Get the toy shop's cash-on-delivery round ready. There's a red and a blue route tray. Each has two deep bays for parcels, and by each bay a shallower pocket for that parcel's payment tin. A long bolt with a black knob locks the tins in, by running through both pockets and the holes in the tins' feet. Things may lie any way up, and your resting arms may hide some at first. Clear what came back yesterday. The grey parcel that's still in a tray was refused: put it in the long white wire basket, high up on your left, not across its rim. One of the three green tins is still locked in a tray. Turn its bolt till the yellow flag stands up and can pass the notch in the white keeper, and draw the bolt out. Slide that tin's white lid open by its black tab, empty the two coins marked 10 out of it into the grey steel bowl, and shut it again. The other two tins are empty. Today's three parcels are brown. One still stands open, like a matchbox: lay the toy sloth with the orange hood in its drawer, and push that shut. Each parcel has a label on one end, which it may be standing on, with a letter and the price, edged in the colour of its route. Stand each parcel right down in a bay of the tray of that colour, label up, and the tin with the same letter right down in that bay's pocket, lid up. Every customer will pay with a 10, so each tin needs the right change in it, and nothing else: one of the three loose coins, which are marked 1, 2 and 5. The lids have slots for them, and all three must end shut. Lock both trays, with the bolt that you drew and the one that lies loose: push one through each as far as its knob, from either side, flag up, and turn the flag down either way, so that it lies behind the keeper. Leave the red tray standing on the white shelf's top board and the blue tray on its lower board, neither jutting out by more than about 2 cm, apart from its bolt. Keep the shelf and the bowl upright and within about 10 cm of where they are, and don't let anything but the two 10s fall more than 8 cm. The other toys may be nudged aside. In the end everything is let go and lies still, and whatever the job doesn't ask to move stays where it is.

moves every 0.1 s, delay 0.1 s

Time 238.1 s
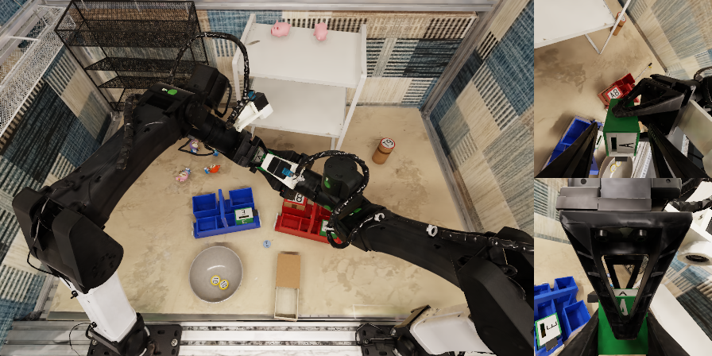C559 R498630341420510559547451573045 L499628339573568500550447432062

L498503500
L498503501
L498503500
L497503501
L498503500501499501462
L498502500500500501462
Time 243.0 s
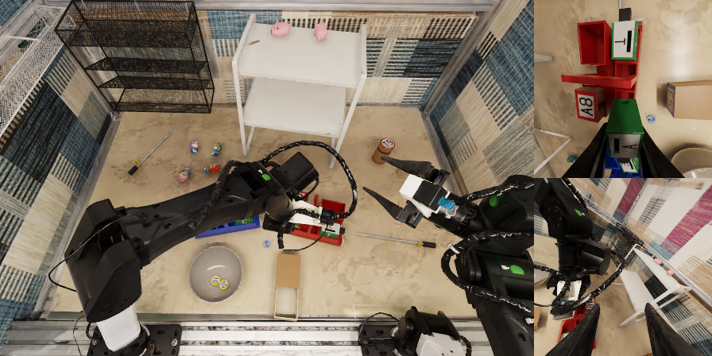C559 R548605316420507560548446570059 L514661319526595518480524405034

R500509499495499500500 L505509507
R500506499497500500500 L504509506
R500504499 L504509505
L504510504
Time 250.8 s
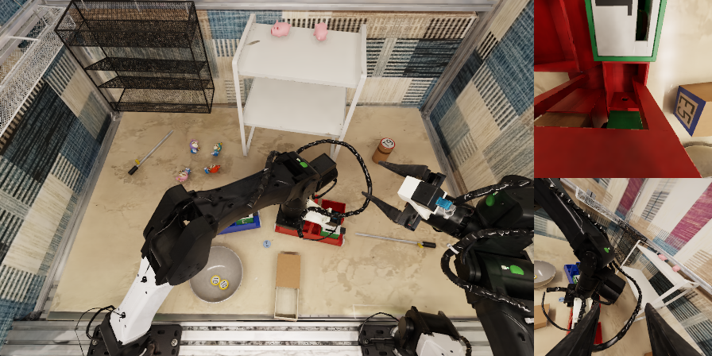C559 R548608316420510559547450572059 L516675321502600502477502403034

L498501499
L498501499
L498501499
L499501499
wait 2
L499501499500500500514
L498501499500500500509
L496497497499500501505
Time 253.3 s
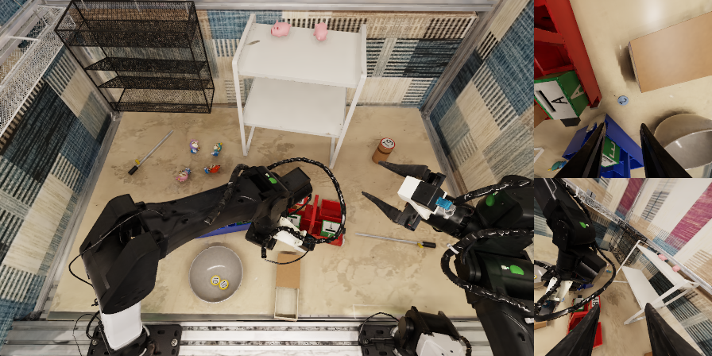C559 R548608316420510559547450572059 L500671309500600500461500408042

L502505501501502499494
L502506500501502500494
L502509499
L501510500499501501500
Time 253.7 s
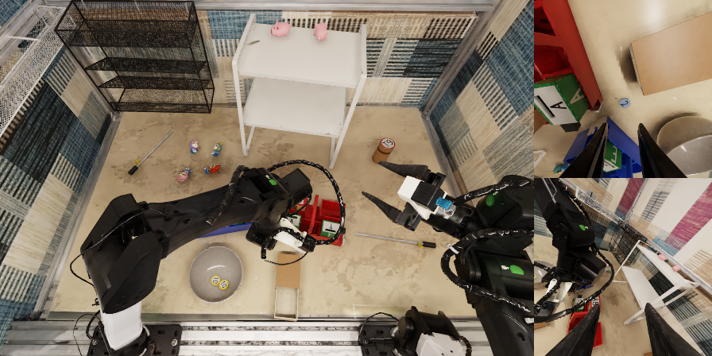C559 R548608316420510559547450572059 L500673309501600501460501408037

L500510500
L500507500
L502503499
hold
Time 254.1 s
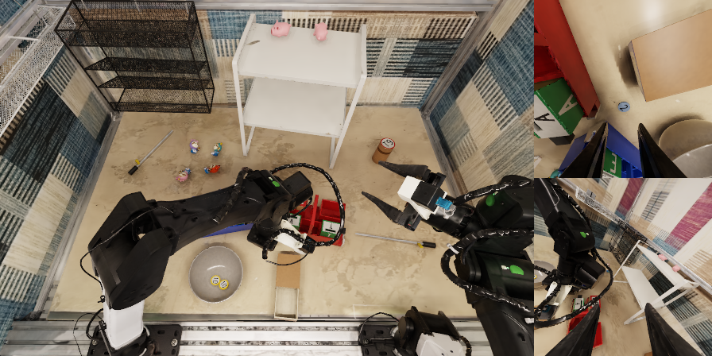C559 R548608316420510559547450572059 L500675309499600499460499409037

hold
L502502501
L503505502502501498500
L503511502502501498500
L502517501
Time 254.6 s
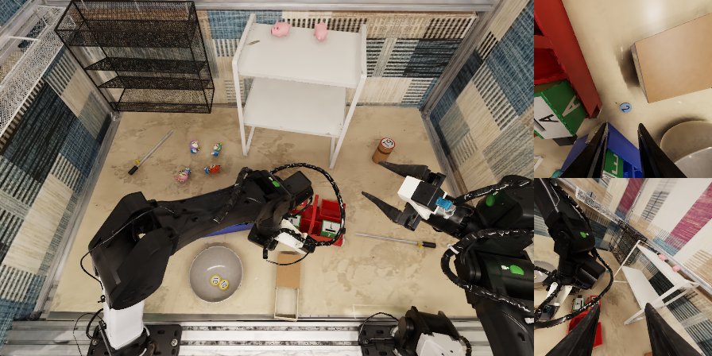C559 R548608316420510559547450572059 L501676310501600500459501409037

L500520500
L500520500
L500517500
L501514500
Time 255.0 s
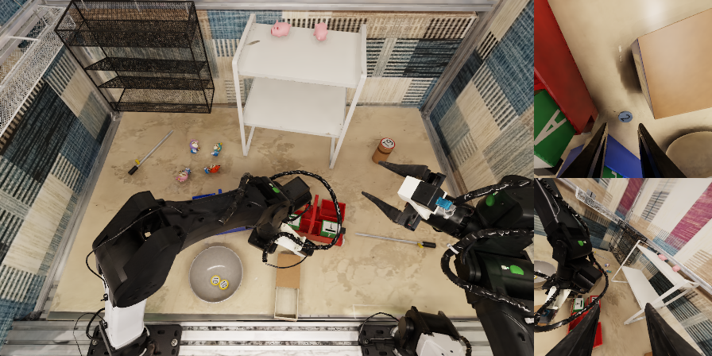C559 R548608316420510559547450572059 L501682309500600500459500409037

L500512500
L499511499
L499509499
L499508499500500500500
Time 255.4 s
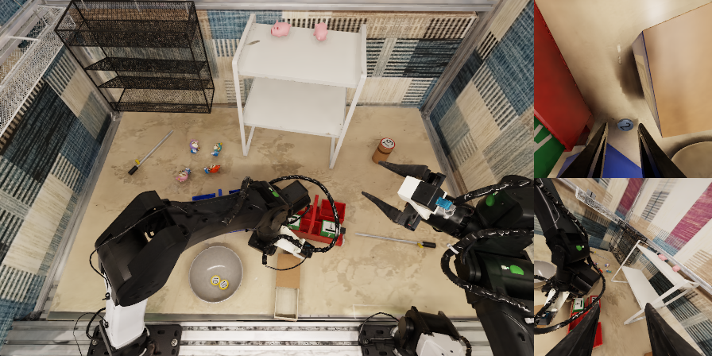C559 R548608316420510559547450572059 L500685309501600501459501409037

L499508499
L498508498
L497507497499500501500
L497505497
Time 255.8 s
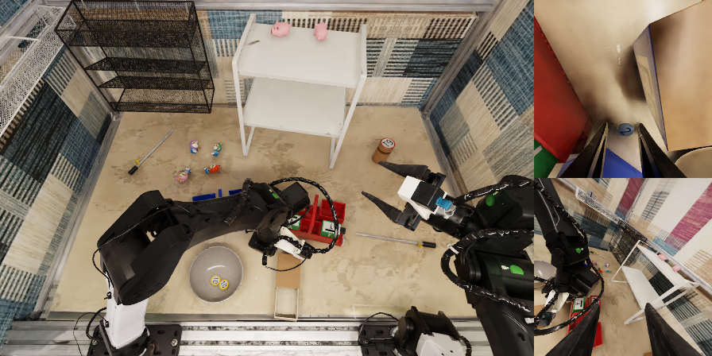C559 R548608316420510559547450572059 L501686309501600501459501409037

L498504498
L498503498
L498503498
L498503498
L498503498
L498503498
L498503498
L498503498
L498503498
L498503498
L498503498
L498503498
L497502499
L496501500
L496501500
L496502500
L496501500
L496501500
L496501500
L496501500
L496501500500500500479
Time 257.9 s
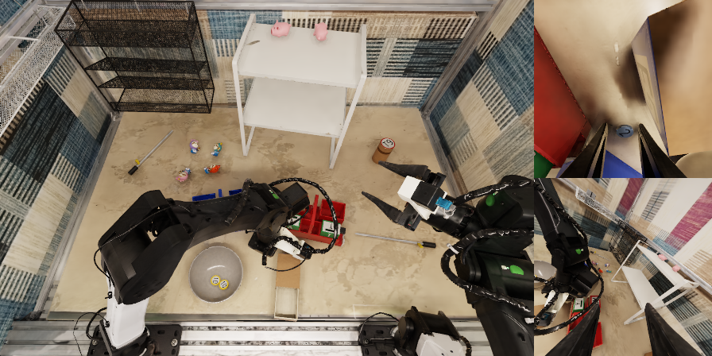C559 R548608316420510559547450572059 L500686309501600500459500409037

L496501500500500500479
L497502501501500500489
L497501501501500500495
L497501501501500500495
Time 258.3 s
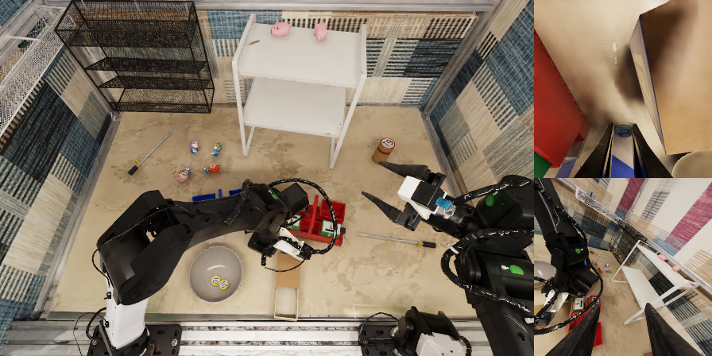C559 R548608316420510559547450572059 L500686309501600500458501409021

L497501501500500501495
L497496500500498500505
L497490500500497500500
L497475500503490494500
L498459500506482488500
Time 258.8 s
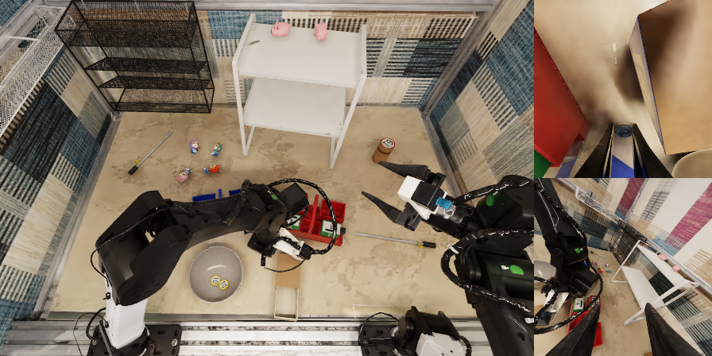C559 R548608316420510559547450572059 L500686309502600500459501409021

L498441499510472477500
L504426502515465467500
L506425507518460461500
L508429511519458460500
